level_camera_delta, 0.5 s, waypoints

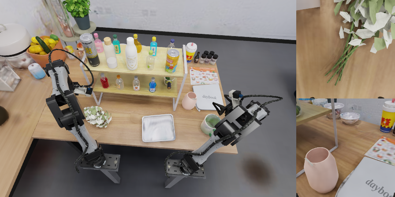R 422 749 502, -55 24 80, 83 0 56, 92. L -392 776 516, -1 100 0, 2 0 -100, 61. Camera 932, 2 83 56, 100 -3 0

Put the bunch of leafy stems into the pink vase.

R499500499499500502501 L506500492494502497499
